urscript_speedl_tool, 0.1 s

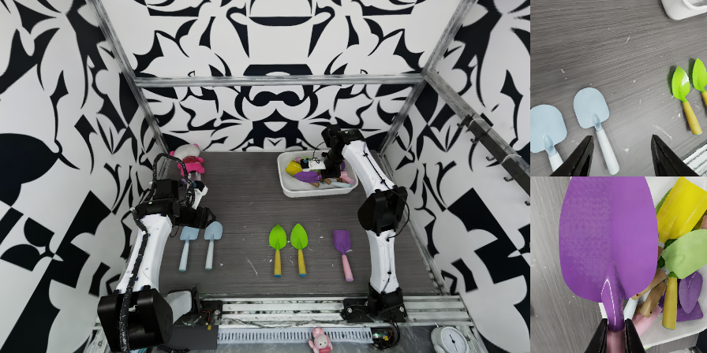R 244 734 589, -7 98 18, 5 -18 98, 18. L -206 718 385, 41 83 39, 90 -29 -32, 55. Camera 895, 0 78 62, 100 0 0

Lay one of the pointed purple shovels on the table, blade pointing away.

speedl(in_tool([-0.156, -0.114, 0.012, 0.01, -0.09, 0.72]), a=5) # right
rq_move(255) # right
speedl(in_tool([0.000, 0.000, 0.000, 0.00, 0.00, 0.00]), a=5) # left
rq_move(107) # left
